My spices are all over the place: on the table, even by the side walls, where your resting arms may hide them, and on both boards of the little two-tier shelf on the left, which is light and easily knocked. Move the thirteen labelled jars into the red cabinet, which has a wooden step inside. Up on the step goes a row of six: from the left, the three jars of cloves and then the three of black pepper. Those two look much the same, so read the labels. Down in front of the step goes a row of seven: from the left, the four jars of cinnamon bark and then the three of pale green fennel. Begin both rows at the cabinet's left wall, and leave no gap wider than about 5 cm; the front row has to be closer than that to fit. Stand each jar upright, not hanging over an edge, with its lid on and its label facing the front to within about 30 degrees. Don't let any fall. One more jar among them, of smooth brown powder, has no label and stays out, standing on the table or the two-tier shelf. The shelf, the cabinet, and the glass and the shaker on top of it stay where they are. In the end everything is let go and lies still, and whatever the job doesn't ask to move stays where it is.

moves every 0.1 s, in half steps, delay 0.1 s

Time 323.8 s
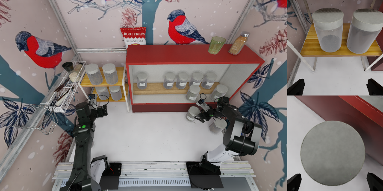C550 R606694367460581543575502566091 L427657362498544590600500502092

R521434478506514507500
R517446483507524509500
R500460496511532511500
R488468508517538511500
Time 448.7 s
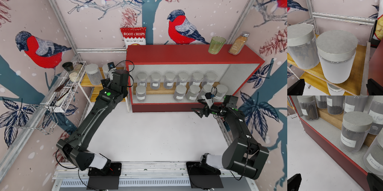C550 R586661366431539561567502574091 L454615381458527586590502544091

hold
hold
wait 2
L495500524503500497500
L489500545506502496500
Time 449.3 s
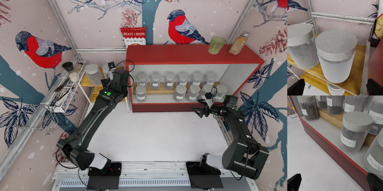C550 R586661366431539561567502574091 L454615382458527587590502543091

L483500554508502497500
L482496551508502497500
L487492542508504497500
L490490537508502497500
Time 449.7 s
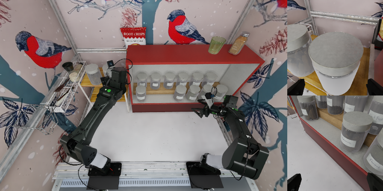C550 R586661366431539561567502574091 L451617389458528586590502544091

L490492535508502497500
L489494534508502497500
L486496535507502498500
L486494535507502498500
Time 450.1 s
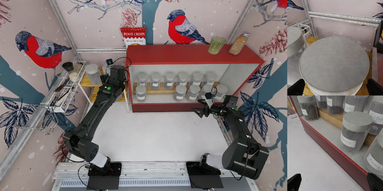C550 R586661366431539561567502574091 L448618394458528586590501543091

L486496535507500498500
L485496533507500498500
L489494523507500498500
L495494513505500498500
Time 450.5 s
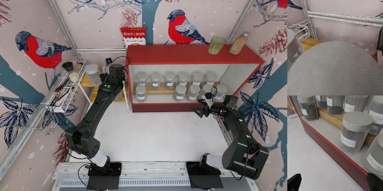C550 R586661366431539561567502574091 L446620399458528586590502544091

L500496506503500499500
L500494504
L499496504
L499498502503500499494
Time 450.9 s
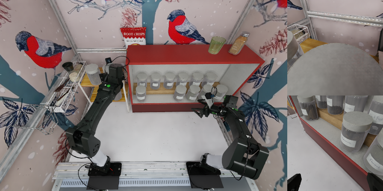C550 R586661366431539561567502574091 L446619399458528586590502543091

L499498502503500499494
L499498502503500499488
L499498502503500499488
L499498502503500499488
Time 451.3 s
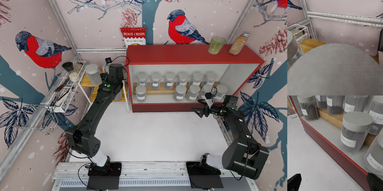C550 R586661366431539561567502574091 L446619399458528586590502543081

L499498502503500499488
L499498502503500499494
L499498502503500499494
L497488501503500499494
